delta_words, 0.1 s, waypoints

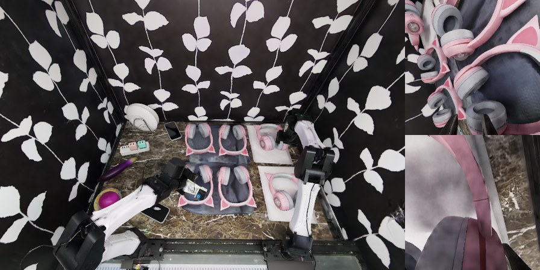R 472 811 612, 11 97 20, 95 -5 -31, 57. L -26 758 370, 55 70 47, -40 71 -58, 30. Camera 897, 1 77 64, 100 -2 0

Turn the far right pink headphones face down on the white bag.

R right 1 down 17 near 13 tipnear 4 cw 1 tipleft 1 close 39 L left 29 down 18 near 15 tipnear 7 ccw 5 tipleft 5 close 1
